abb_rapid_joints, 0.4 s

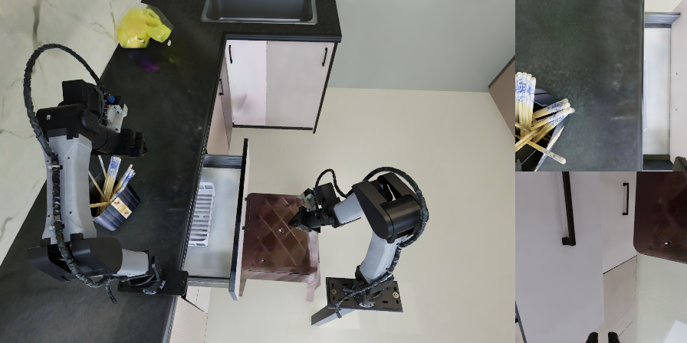R joints 23 105 27 13 -35 34, 228 -109 -35, 9 66 -75, -3 -75 -66, 8. L joints 14 78 98 -84 5 11, 274 360 312, 44 1 -90, 2 -100 0, 93. Camera -158 -16 907, 54 4 -84, 6 -100 -1
T_ROB_R: MoveAbsJ [23.0,105.2,27.3,12.9,-34.6,34.5], vmax, fine, tool0;
T_ROB_R: g_MoveTo 8.2;
T_ROB_L: MoveAbsJ [13.8,77.9,98.0,-84.5,5.4,11.4], vmax, fine, tool0;
T_ROB_L: g_MoveTo 93.2;

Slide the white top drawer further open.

T_ROB_R: MoveAbsJ [32.1,126.5,28.7,44.0,-35.3,47.3], vmax, fine, tool0;
T_ROB_R: g_MoveTo 0.0;
